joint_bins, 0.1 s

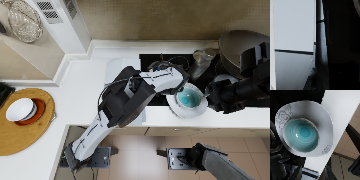R joints -16 67 61 -75 -6 60, 203 -270 163, 19 6 -98, -95 -25 -20, 36. L joints -53 141 111 -81 -43 -53, 330 -19 37, 39 61 -69, 1 -75 -66, 9. Camera 39 10 554, 48 2 -88, 1 -100 -1

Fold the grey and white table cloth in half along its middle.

128 128 128 128 128 128 100 128 128 128 128 128 128 0
